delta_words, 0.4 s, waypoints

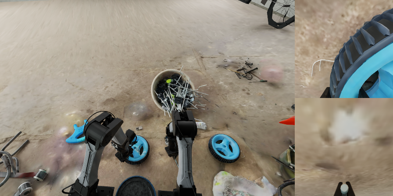R 189 987 337, 15 92 -35, 94 -3 33, 6. L -139 959 328, 0 100 -1, 67 1 74, 37. Camera 1009, 0 75 67, 100 0 0

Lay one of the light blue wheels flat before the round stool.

R left 4 up 2 near 21 tipnear 4 ccw 1 tipleft 1 close 6 L left 1 down 13 tipaway 0 close 37
